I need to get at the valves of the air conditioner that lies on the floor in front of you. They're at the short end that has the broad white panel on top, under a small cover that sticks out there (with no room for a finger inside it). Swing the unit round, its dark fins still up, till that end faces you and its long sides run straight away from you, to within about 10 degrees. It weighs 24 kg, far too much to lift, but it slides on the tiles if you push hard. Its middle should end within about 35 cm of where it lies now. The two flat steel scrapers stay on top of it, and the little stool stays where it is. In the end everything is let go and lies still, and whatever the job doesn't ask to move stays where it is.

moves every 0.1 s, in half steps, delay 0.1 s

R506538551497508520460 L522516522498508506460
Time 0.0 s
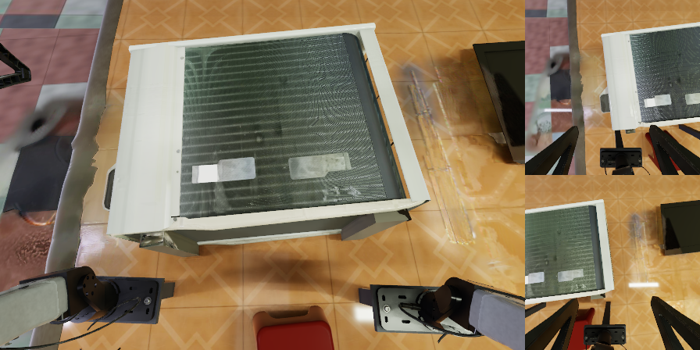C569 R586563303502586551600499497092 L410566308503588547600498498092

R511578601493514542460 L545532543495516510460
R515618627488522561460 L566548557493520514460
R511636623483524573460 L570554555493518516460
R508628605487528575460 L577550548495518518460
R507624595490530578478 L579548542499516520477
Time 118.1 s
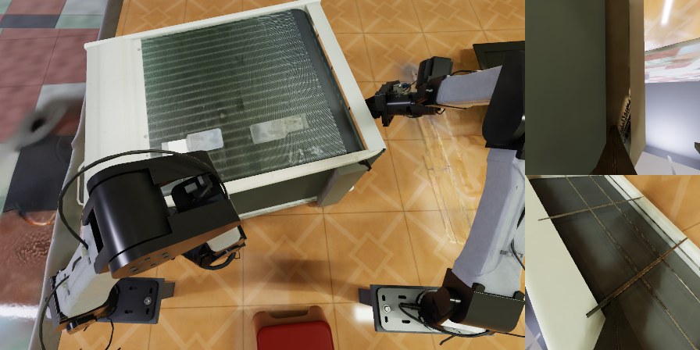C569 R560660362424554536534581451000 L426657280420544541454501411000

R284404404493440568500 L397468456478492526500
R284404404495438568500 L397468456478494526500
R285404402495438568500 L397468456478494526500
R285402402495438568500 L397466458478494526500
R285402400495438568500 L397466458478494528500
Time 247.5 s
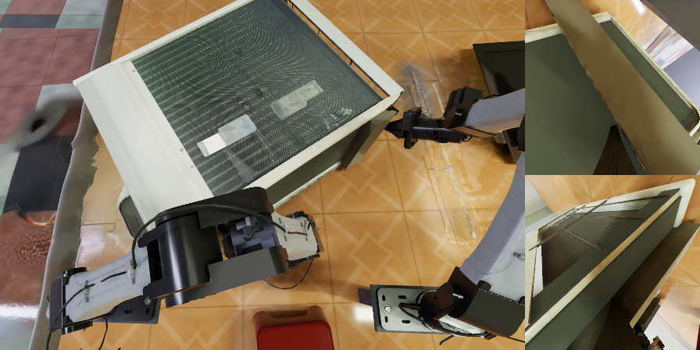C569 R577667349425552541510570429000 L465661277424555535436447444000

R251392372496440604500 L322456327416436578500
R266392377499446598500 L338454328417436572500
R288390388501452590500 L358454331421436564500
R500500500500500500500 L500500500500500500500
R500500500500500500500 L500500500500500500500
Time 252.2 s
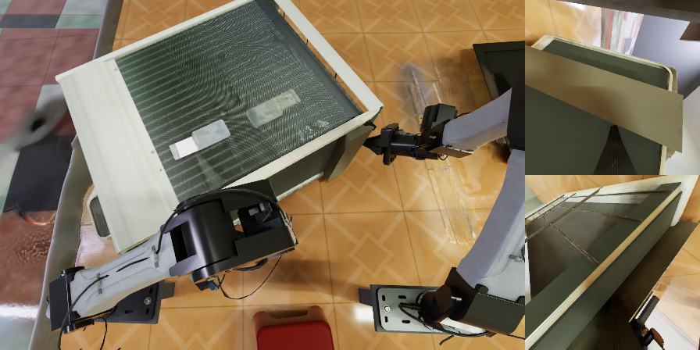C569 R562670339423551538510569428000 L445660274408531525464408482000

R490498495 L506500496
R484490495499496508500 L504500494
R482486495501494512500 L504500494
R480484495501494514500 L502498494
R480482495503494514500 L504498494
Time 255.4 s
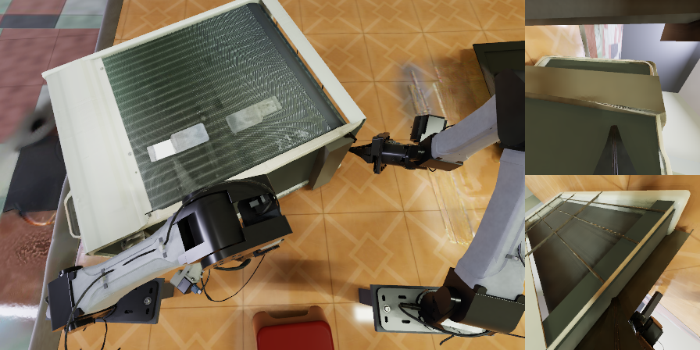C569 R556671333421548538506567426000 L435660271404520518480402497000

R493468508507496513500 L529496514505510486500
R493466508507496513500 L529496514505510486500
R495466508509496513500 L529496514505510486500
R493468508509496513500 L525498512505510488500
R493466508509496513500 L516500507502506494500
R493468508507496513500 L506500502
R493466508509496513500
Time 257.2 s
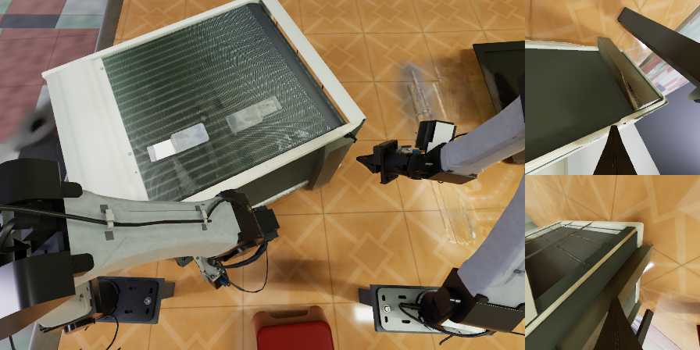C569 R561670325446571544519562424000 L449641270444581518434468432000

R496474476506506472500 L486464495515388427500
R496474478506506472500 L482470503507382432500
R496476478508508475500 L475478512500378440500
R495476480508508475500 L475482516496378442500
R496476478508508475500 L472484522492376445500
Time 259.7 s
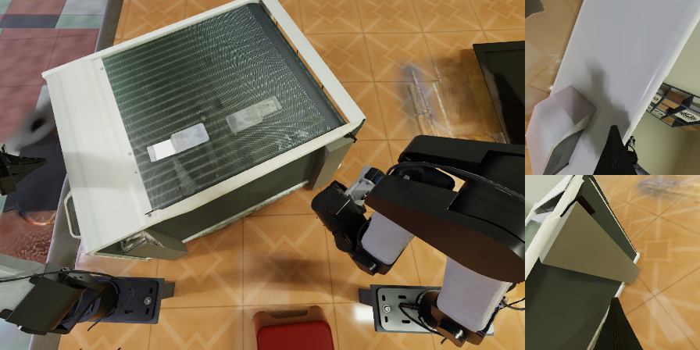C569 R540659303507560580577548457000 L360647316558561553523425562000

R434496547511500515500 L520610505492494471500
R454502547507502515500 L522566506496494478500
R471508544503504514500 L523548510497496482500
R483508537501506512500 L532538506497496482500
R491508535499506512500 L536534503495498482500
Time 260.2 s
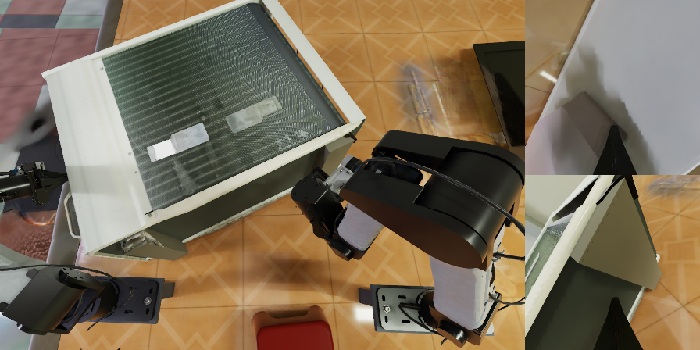C569 R529658314506551586573556461000 L363670315567556548511428568000

R498508528497504510500 L534526500495496482500
R502510522497504508500 L532522496495496482500
R499510512496500506500 L528518496497494484500
R494510506496498506500 L526518496497494484500
R492508503496496506500 L526518496497494484500
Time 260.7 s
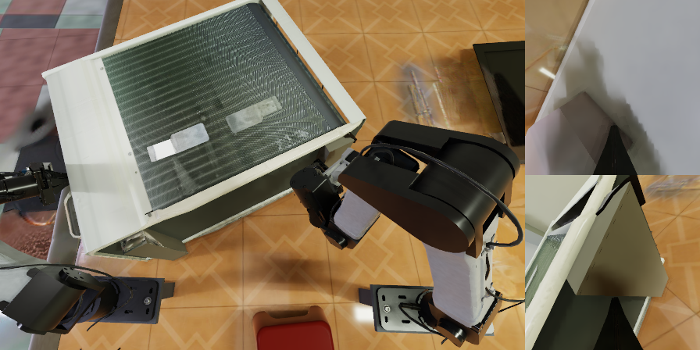C569 R530658319510550586570559458000 L366671315569555546511429569000

R492508501496496506500 L524516498497494484500
R494508502496496506500 L524516498497494484500
R492508501496496506500 L524516498497494484500
R494508502496496506500 L524516498497494484500
R492508501496496506500 L522516498497494484500
R492508501496496506500 L520514497497494486500
R492508501496496506500 L512506499499496492500
R492506501495496508500 L508502499498496494500
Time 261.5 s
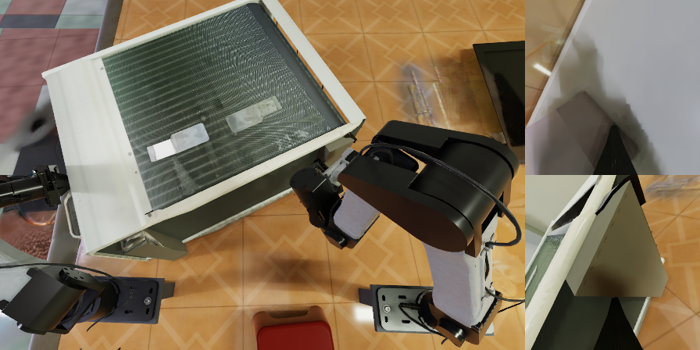C569 R530658319510550586570559458000 L368673315571553547507429570000

R492506501495496508500 L508502499
R492506501496496506500 L508502499
R490506499496496506500 L506502498
R490506499496496506500 L504502500
R490506499496496506500 L504502500
R490506501496496506500 L504502500
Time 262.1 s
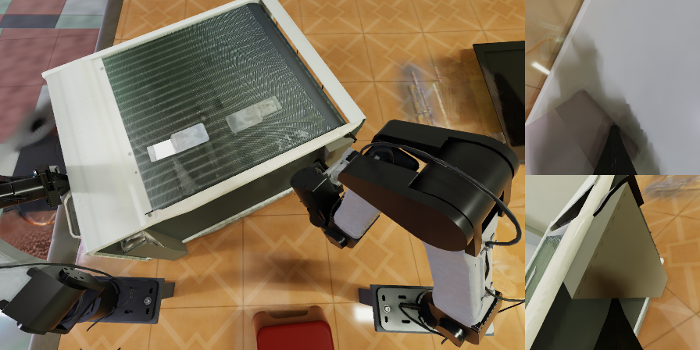C569 R530658319510550586569559458000 L368673315571552547505429570000

R490506501496496506500 L504502500
R490504501498496506500 L504502500
R492504499498496506500 L504502500
R492504499498496504500 L504502500
R492504499498496504500 L504502498
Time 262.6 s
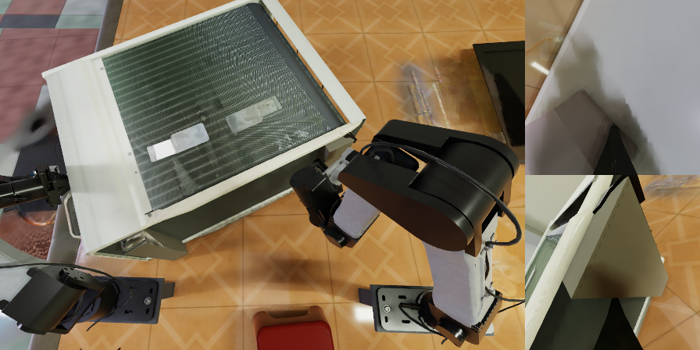C569 R530658319510551586569559458000 L368673315571552547505429570000

R492504499498496504500 L504502498
R492504499498496504500 L502504498
R492504499498496504500
R494504500498496504500
R496502500
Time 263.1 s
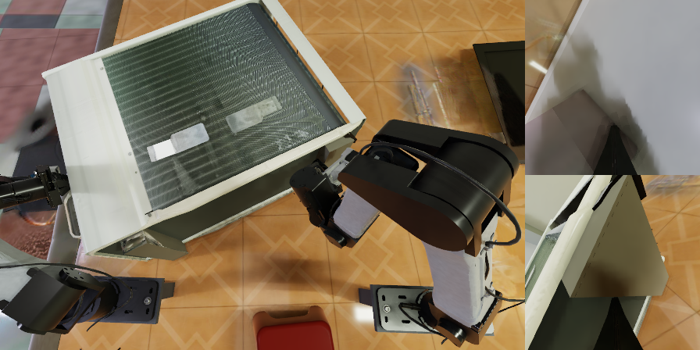C569 R529659319508551586569559458000 L369673315572551548504429570000

hold
hold
hold
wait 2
R510500507498502504500 L508502495498502498500
R515498513498502506500 L519504489494502498500
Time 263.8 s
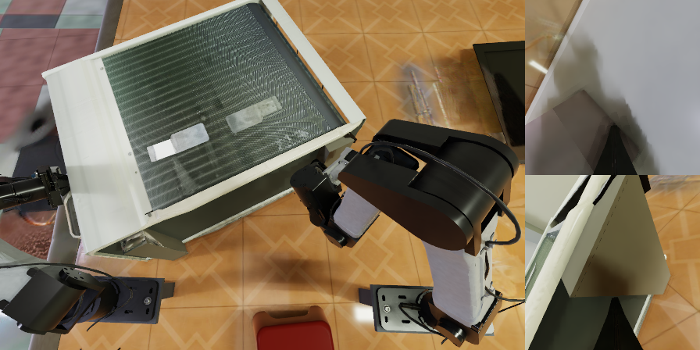C569 R529659319507552585568560458000 L369673315572551548503429571000

R525494516498506502500 L527508484492502493500
R527488514500506498500 L531508482489504491500
R549478520507518492500 L561516464477512484500
R574468529513532487500 L592528445466518475500
R602458535518544479500 L620534424456524469500
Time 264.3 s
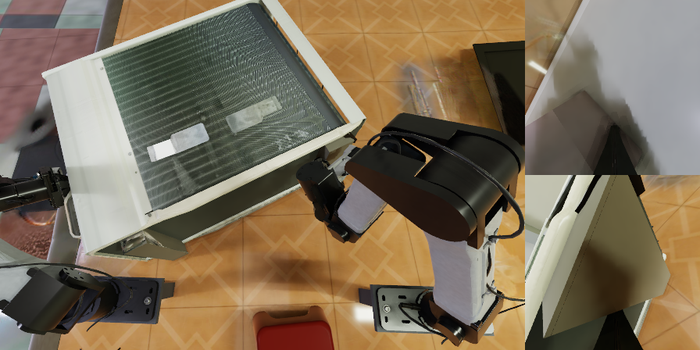C569 R531660321506554584566561456000 L370674314571551548503429570000

R627448541524558476500 L649540405447532462500
R663434544530574468500 L690544373431542451500
R697422546535590460500 L728546340416554440500
R701420549535590464500 L737542329412554439500
R695418550532584468500 L737534323416556442500
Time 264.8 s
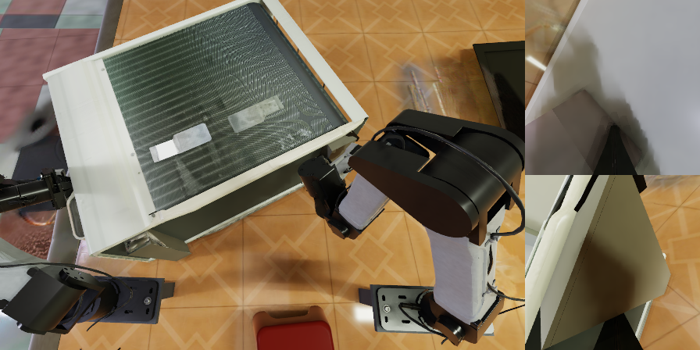C569 R532660322507555583565561455000 L371675313573549547501430572000

R500500500500500500500 L500500500500500500500
R500500500500500500500 L500500500500500500500
R502500496 L513496489494502496500
R502500496 L500496494
R504500496 L498494496
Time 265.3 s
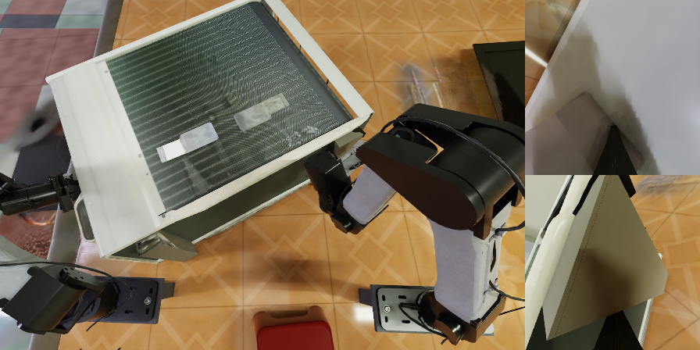C569 R537660325512555583563561451000 L375677312576546545497433574000

R504500496 L498494496
R510504501500500502500 L509488493496504502500
R516510503498498506500 L519482489494508502500
R524506508499498510500 L525486488492512503500
R531498514499498512500 L529488482490514503500
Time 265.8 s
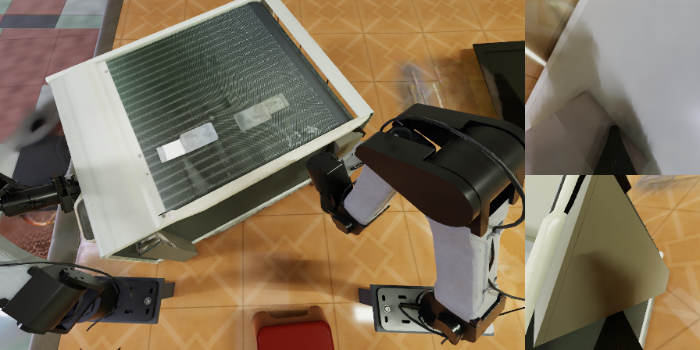C569 R537661325509555583561563452000 L376677311576546545496433574000

R582470534512526497500 L586500442469528488500
R632444556527556484500 L641514404448540470500
R676420563538580473500 L684512367431552457500
R718398568547602465500 L727510328414564444500
R713398572546600471500 L728506322416562444500
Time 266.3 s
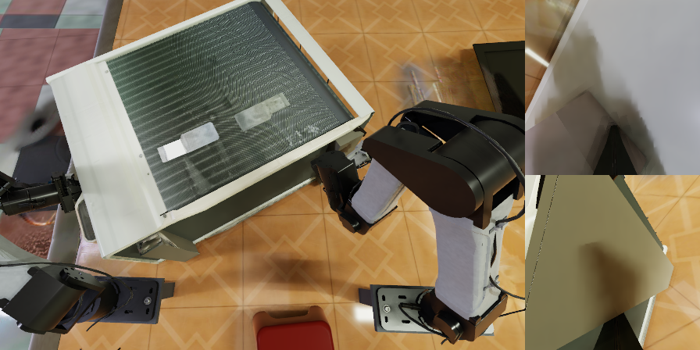C569 R538661326503557582558566452000 L378677311577547542499434575000

R702400569544594477500 L717504323424556448500
R500500500500500500500 L500500500500500500500
R500500500500500500500 L500500500500500500500
R497500492
R498500494 L504500496
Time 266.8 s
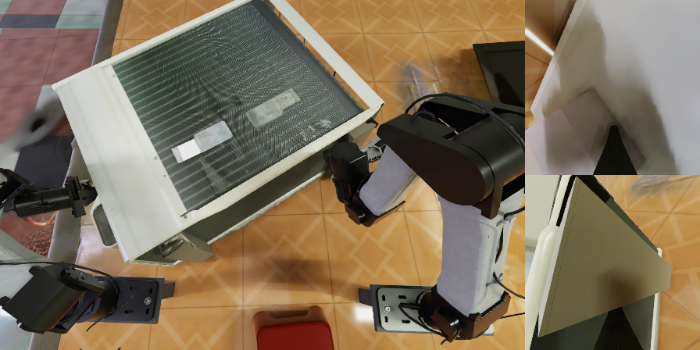C569 R546659330511554583553568449000 L386678306582544535498440580000

R497500492
R500500494
R500500494
R504508496495488492500 L506486496496506504500
R508516501491474485500 L514474497496510506500
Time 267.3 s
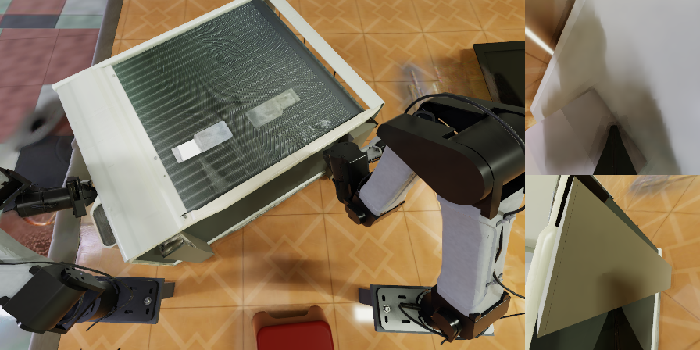C569 R546660330511554584552568449000 L387678306583544535498440580000

R512510505489462481500 L523476490492512505500
R519502509491458479500 L531480484488514505500
R568474531506494472500 L586488442467526486500
R614446552520532467500 L642492398446536466500
R658424564531564464500 L683484357429546451500
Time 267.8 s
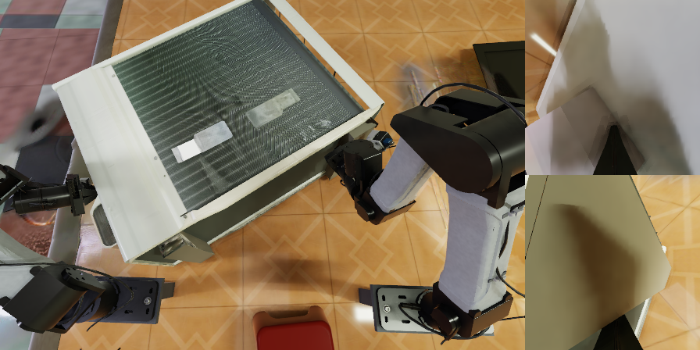C569 R545662330495559580566562458000 L387677307581548533503440580000

R697404572541588461500 L722472318412556437500
R697404576539584463500 L724470316414554438500
R500500500500500500500 L500500500500500500500
R500500500 L500500500500500500500
R498498496 L498504504
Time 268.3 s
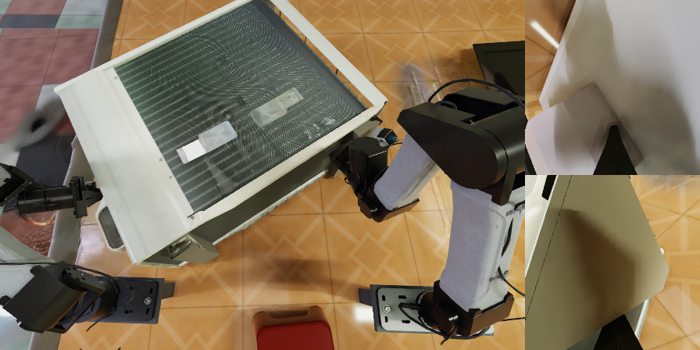C569 R549662331498559581567561458000 L390676304584546528502445584000

R500498496 L498504502
R500498496 L498504502
R500498496
R500498496
R500498496
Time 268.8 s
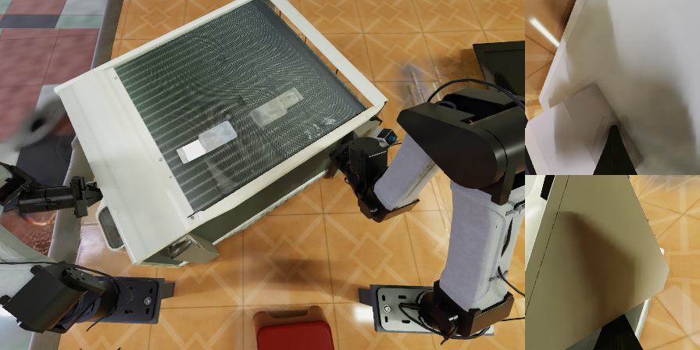C569 R549662331498558581567561458000 L390677304585545527502446584000

R500498496
R500498496
R502498496
R504500496
R504500496
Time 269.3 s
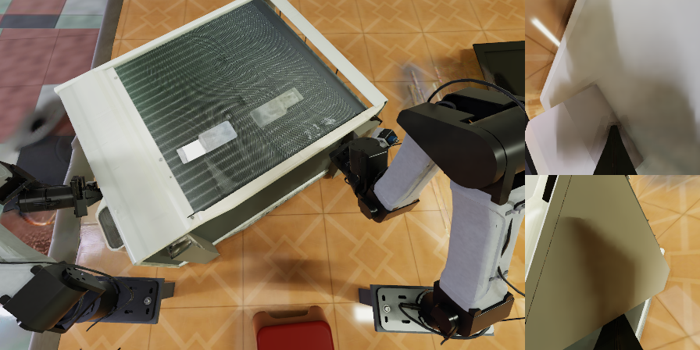C569 R549662331498558581566562458000 L390677304585545526503447584000

R504500496
R504502496
R508500499500500496500 L504492500502500502500
R512498503498496496500 L510484501502500504500
R520494507500496494500 L518486495500500504500
R525490512500494494500 L527484490496500502500
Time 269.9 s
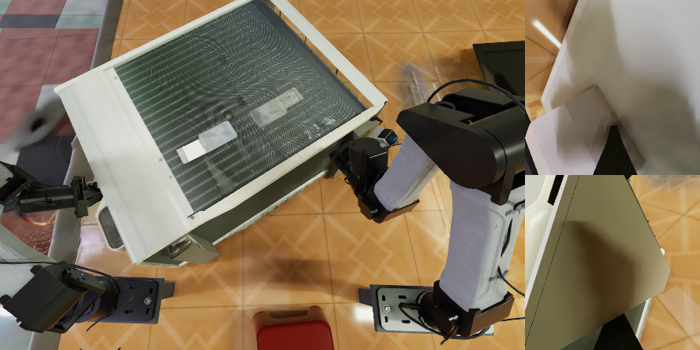C569 R548661331497558582567562459000 L390678304585546526504446584000

R571466537511518487500 L582484446473514482500
R618442561524546478500 L637484402452526464500
R659420572532568470500 L674474364435538451500
R699398583541588465500 L713462325418548438500
R700398587541584467500 L715458323418546438500
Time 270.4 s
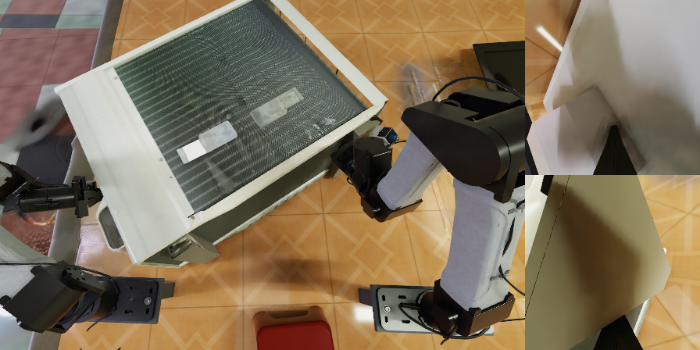C569 R548662331494559581569561461000 L390678304583549527505445584000

R500500500500500500500 L500500500500500500500
R500500500500500500500 L500500500500500500500
R504498496 L542494479491506491500
R504498496 L542494479491506489500
R506498498 L508496499
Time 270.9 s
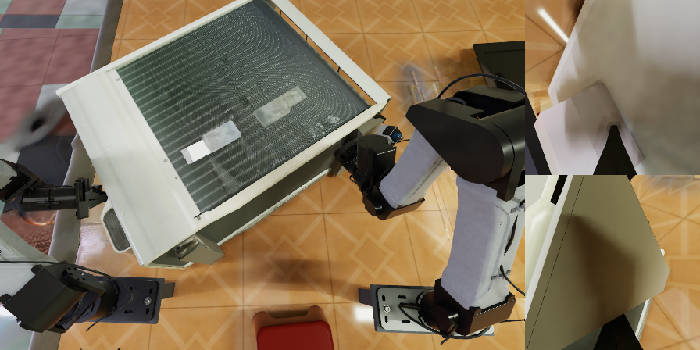C569 R551661333496557582568562460000 L393677302587545518506453588000

R508500499 L500496498
R508500499 L500496498
R512502501498502496500 L510484503504498502500
R518502503496502494500 L518474505510496507500
R527498510497504490500 L526474500510492507500
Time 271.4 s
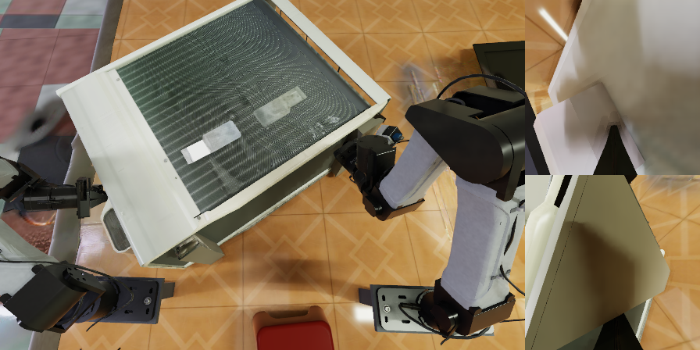C569 R551661333497557582568562460000 L393678302587546519507452587000

R539492515499506488500 L532472494504488500500
R599458539514536479500 L579474458481500481500
R662430560526566468500 L626474423463512463500
R714406564535592458500 L660466389445520450500
R766380565542618449500 L695458356432530439500
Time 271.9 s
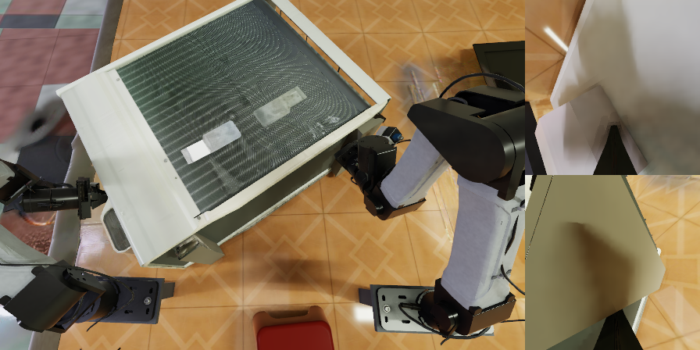C569 R552663332496560580570559459000 L393678302583551523509448585000

R766378571542614453500 L697456354432528441500
R757378573539606457500 L691454357434524443500
R740378570537594461500 L672452366440518449500
R500500500500500500500 L500500500500500500500
R500500500500500500500 L500500500500500500500
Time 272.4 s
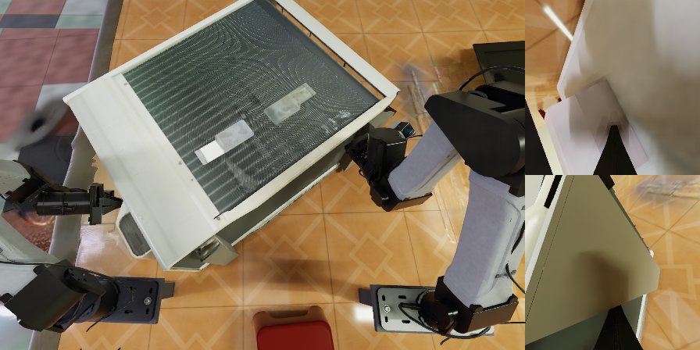C569 R561662336505559580567558453000 L403677296588546514510455589000

R501500492 L494502504
R503502492 L504502494
R503504492 L500504496
R506504494 L500500498
R506504494
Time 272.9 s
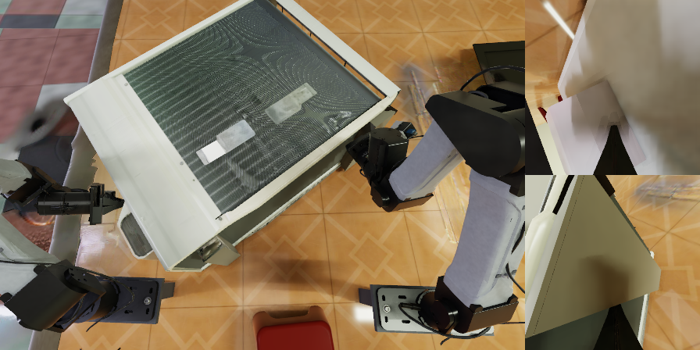C569 R561661336506558581566559453000 L403677296588545513509457590000

R506504494
R508506503496494500500 L508488505504496502500
R507506511494484500500 L515478509508492505500
R515500517496478502500 L522476506506486500500
R524490526498476500500 L524470504500478496500
R586452554515510485500 L567468467483488479500
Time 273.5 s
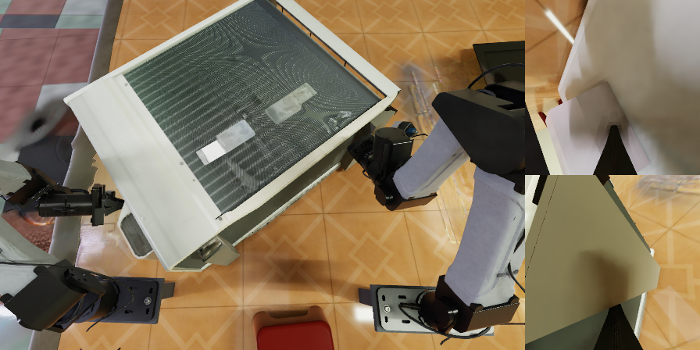C569 R561663336499561579568558456000 L404678296586548516509454588000

R650416583530546470500 L609464432464500465500
R704382593543578459500 L640454400451512452500
R757352601554606450500 L670442368436518443500
R757350607552602452500 L676440366438514445500
R753350609550596453500 L676438368440510447500
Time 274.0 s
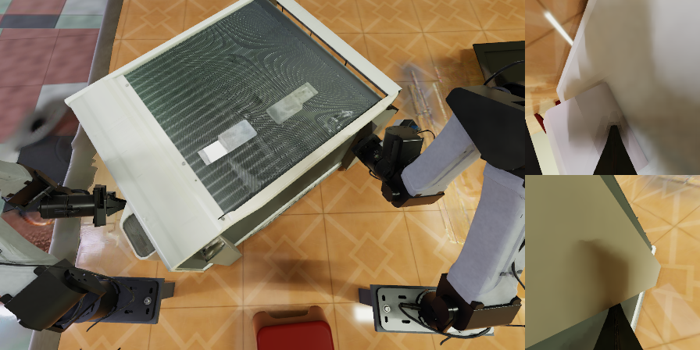C569 R564663337495562578570558458000 L407677295586548516508455589000

R737352603545588459500 L661440377443504454500
R500500500500500500500 L500500500500500500500
R500500500500500500500 L500500500500500500500
R504498500 L492504501
R506498502 L503502492
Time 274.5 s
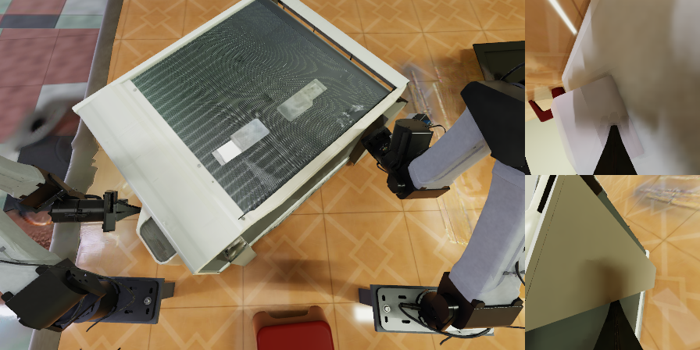C569 R571662340503561579569557454000 L414676291590543511506462592000

R506498502 L500502494
R506498502
R506498502
R499494516504492506500 L505490508507510515500
R492492529507484513500 L513484519514520529500
R503486538511480517500 L519478515512518533500
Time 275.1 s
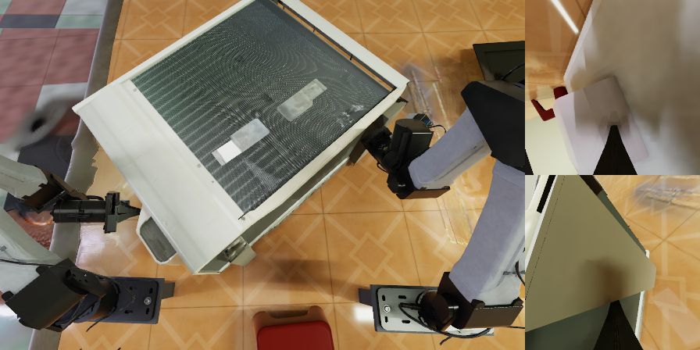C569 R571662340501561579568558455000 L415677290589545508511461592000

R517478545513480519500 L520474507506508529500
R583440570526510498500 L556464472486498497500
R649402599540544477500 L596450445470494468500
R704370611549574459500 L626434427461492451500
R760336621560600448500 L653418409454490437500
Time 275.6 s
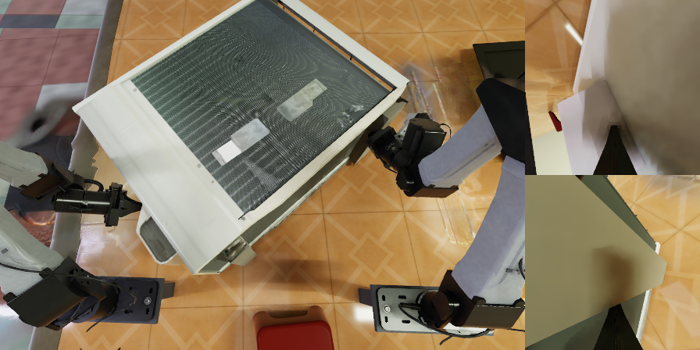C569 R570663341486560579565565461000 L415676293581559506524459588000

R760338625559598454500 L659414405456486437500
R752340623559594462500 L657414409460480441500
R736344615554586472500 L642418418466474447500
R500500500500500500500 L500500500500500500500
R500500500500500500500 L500500500500500500500
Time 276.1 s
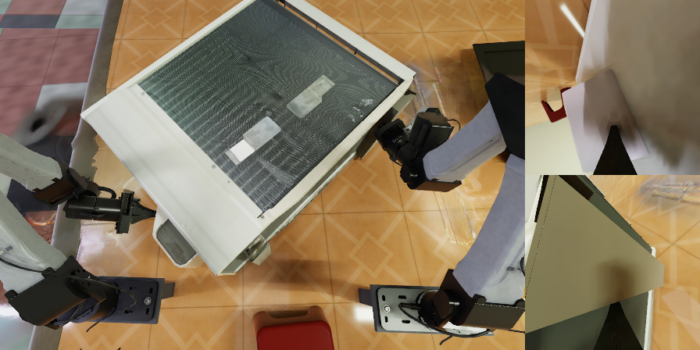C569 R578661347495557582563566458000 L425674287586552502520463591000

R501496492 L492506501
R502496494 L500506494
R502496496 L500504498
hold
R500496500
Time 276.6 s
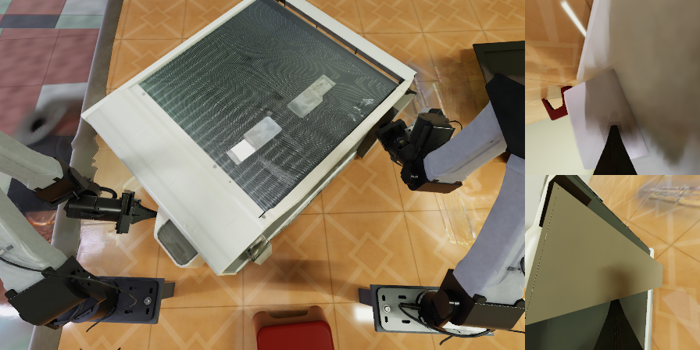C569 R578661346496556582563566458000 L425674287586551500521464591000

R500496500
R493494510503486492500 L502494506508498507500
R488492521505472486500 L507490515511498515500
R498484530508462478500 L511484509509492515500
R507476537512458477500 L516476507505486512500
R557430570528486468500 L547458485493484487500
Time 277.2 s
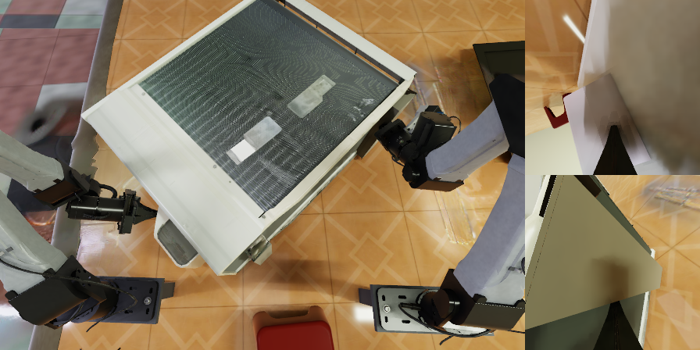C569 R578662346493557582568562462000 L426675288583556503523460588000

R605386604543516463500 L581438468481486462500
R647344623555542458500 L603420457476484446500
R688302642567562455500 L624402445473482432500
R688308644565560457500 L632398443475480432500
R500500500500500500500 L500500500500500500500
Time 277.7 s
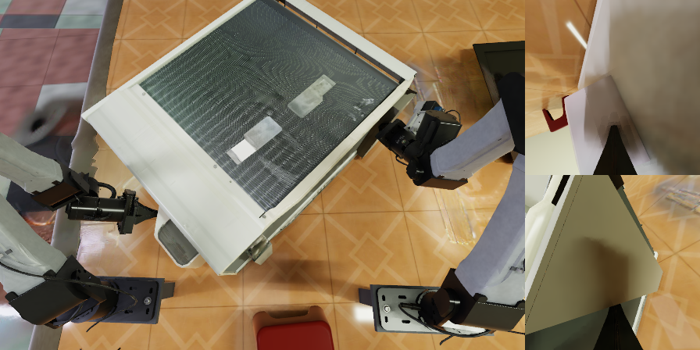C569 R578662347487558581576558471000 L426675288580560506522461589000

R500500500 L500500500500500500500
R499492492 L492502497
R500492494 L496500496
R500492496 L496500500
R496490500 L496500500
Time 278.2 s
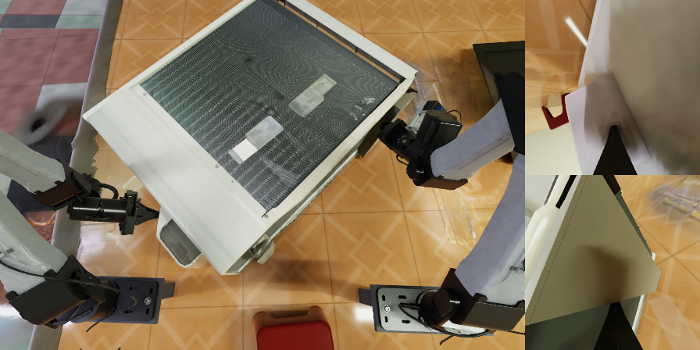C569 R579661347489557581577557470000 L427675287581558505522462590000

R496488500
R496488502
R494488502
R494488502
R494488502
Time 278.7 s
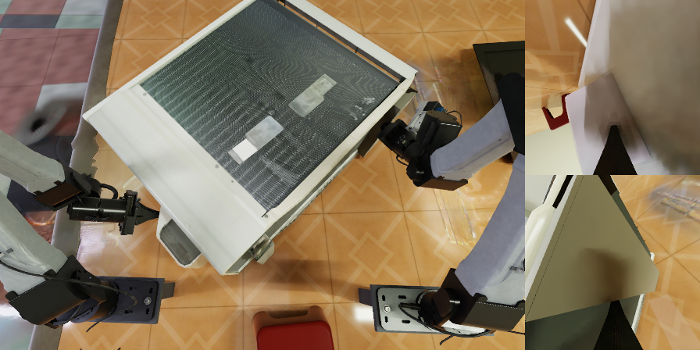C569 R579662347490557581577557470000 L427675287581558505523461589000

R489486511504492500500 L499492508504498502500
R484484523506486500500 L503482514506496504500
R494476530510486499500 L509480511504494502500
R505468538514486497500 L511476509502490500500
R555428570527506486500 L547458491495490480500
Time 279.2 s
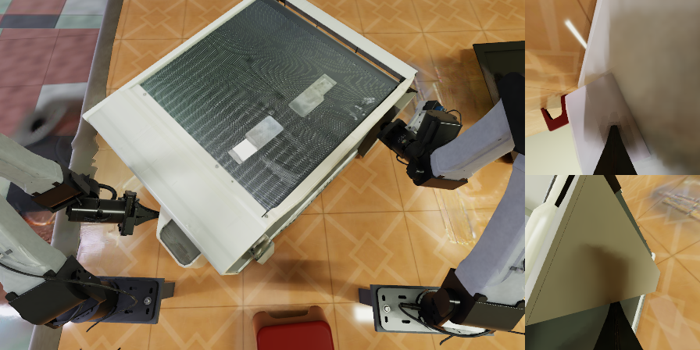C569 R579661347488557581577557471000 L427674287580559507521461590000

R605388602542528475500 L580438476489488461500
R646346621555546466500 L599420469486486447500
R684304640565564459500 L621400457481482430500
R686310642563560458500 L627396457483480431500
R684316642563554458500 L631394457487478431500
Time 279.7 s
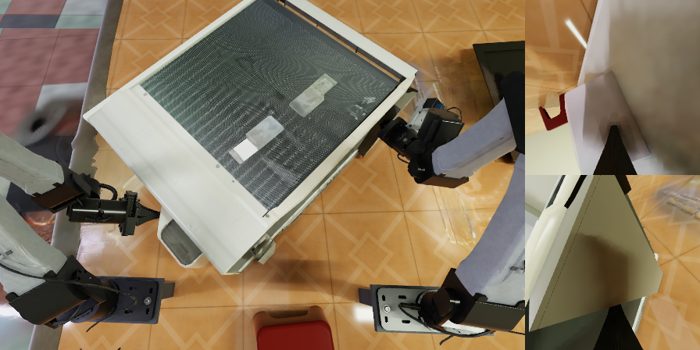C569 R579661349487556582578557473000 L429673287581559506520462590000

R500500500500500500500 L500500500500500500500
R500500500500500500500 L500500500500500500500
R508494503 L530488496505502492500
R510494505 L541478493501500486500
R510494505 L514484505501496492500
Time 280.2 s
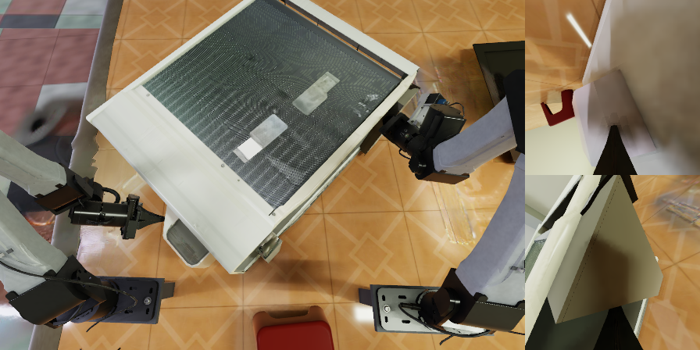C569 R580659351488555583579556474000 L429674284582557503521464591000

R510494505 L508488507500496494500
R510494505 L508490505500496496500
R510494505 L506492506
R508494505 L506492506
R507496511502498496500 L512484525510498501500
R507500517504492494500 L519478545520500505500
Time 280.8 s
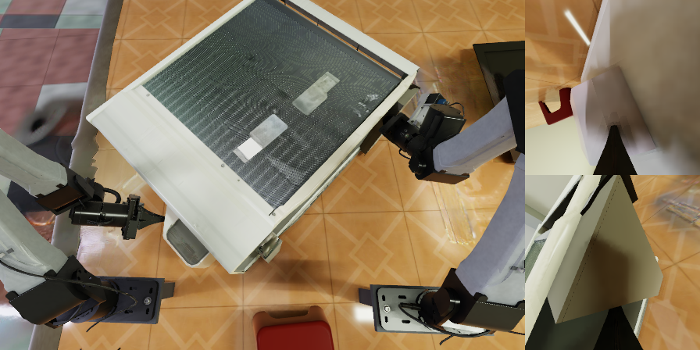C569 R580659351488555583579556474000 L430673284583556504520464591000

R509498519505490492500 L521474542516492505500
R513494521507486490500 L520470530508484499500
R520486528509492491500 L525468510497476488500
R528482534511498491500 L532464500495474482500
R601420574528528476500 L569430487493476455500
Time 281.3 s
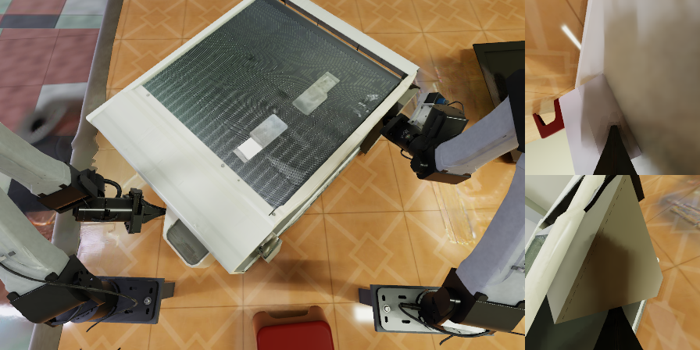C569 R580660351485554583581554479000 L431673289579561512519457588000

R674360613547558459500 L604394471489480427500
R698334619553568456500 L615382468490484417500
R724310625562580452500 L621368465491484409500
R715318626559572454500 L623370467494486411500
R704328621555562456500 L616376470498488418500
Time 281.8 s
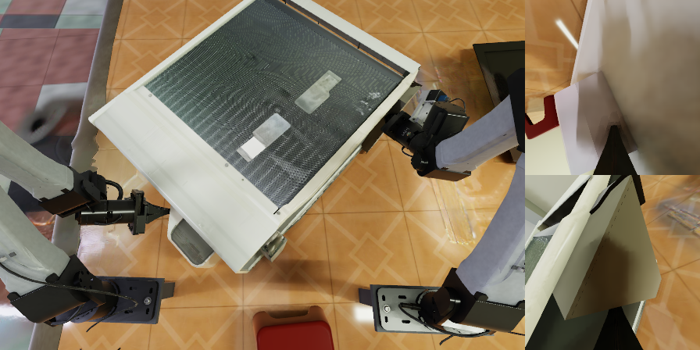C569 R583659354489554584582552478000 L435671289581556516511458590000

R692336616551554460500 L606384474498492424500
R679344609549546461500 L594392477495496429500
R669350607547542463500 L586398480497500436500
R661356604545538465500 L582402480498502440500
R655360604545534467500 L582402482498506442500
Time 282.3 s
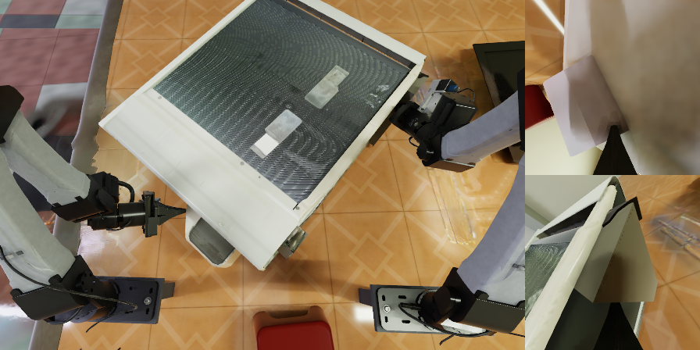C569 R589657360493550586584549478000 L445666288587545519504454589000

R647364603543532467500 L580404480498512442500
R645366603543530467500 L580408480496518442500
R643366601543530467500 L578410478498522444500
R500500500500500500500 L500500500500500500500
R500500500500500500500 L500500500500500500500
